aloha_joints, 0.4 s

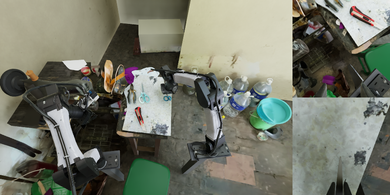R joints 25 121 87 -43 6 22, 413 -131 39, 25 2 -97, 5 -100 -1, 9. L joints 21 60 74 -93 28 65, 173 296 260, 34 -36 -87, -71 -70 1, 43. Camera -200 50 905, 56 -3 -83, -10 -99 -3
[0.375, 1.043, 1.298, -1.620, 0.483, 1.126, 0.47, 0.434, 2.106, 1.524, -0.758, 0.098, 0.377, 0.10]

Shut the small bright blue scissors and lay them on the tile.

[0.375, 1.043, 1.298, -1.620, 0.483, 1.126, 0.48, 0.435, 2.107, 1.536, -0.764, 0.097, 0.377, 0.00]
